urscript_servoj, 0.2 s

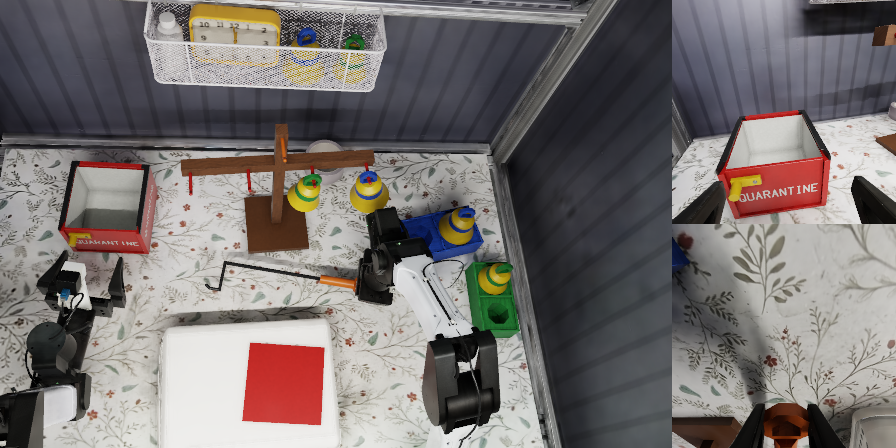R joints 9 113 84 -51 -5 109, 398 -221 57, 13 12 -98, -98 17 -11, 32. L joints 2 97 22 75 10 6, 415 289 159, 99 -13 0, -13 -99 -7, 92. Camera 2 -2 1205, 42 -13 -90, -6 -99 12
servoj([0.1536, 1.9808, 1.4642, -0.8962, -0.0908, 1.9038]) # right
rq_move(168) # right
servoj([0.0312, 1.6955, 0.3822, 1.3052, 0.1775, 0.0972]) # left
rq_move(0) # left

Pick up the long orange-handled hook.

servoj([0.1611, 2.0302, 1.4290, -0.9253, -0.0937, 1.9140]) # right
rq_move(255) # right
